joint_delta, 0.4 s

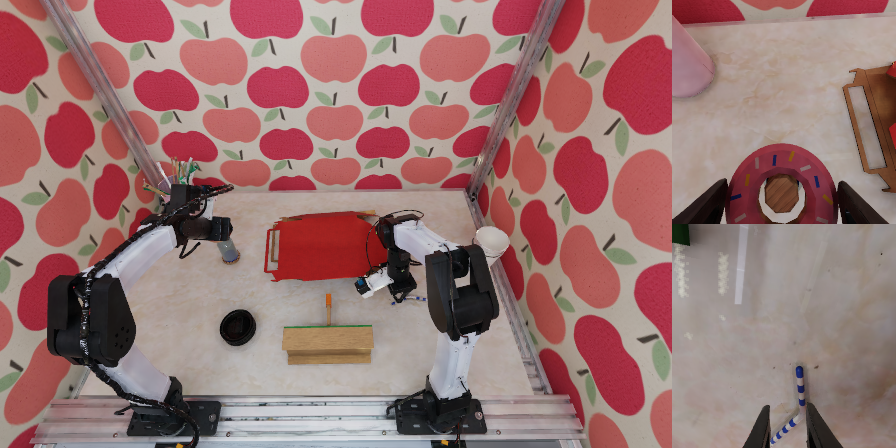R joints 14 107 75 -70 1 -90, 283 -238 52, -20 -7 -98, 95 23 -21, 24. L joints -4 96 74 -28 1 0, 452 271 153, 63 -5 -77, -9 -100 0, 73. Camera -139 -82 861, 65 1 -76, -1 -100 -2

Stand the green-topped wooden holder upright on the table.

R552469532477465772506 L498513452573494495495
